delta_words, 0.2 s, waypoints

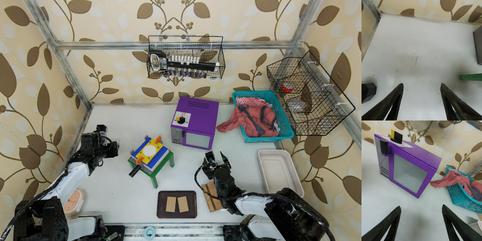R 143 796 425, -9 24 97, 91 -37 18, 74. L -348 784 481, 5 70 71, 100 -8 1, 69. Camera 907, -1 78 63, 100 1 0

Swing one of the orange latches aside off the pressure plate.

R left 48 up 19 near 35 tipaway 7 ccw 3 tipright 17 close 12 L right 24 up 41 near 33 tipnear 11 cw 8 tipright 1 close 16
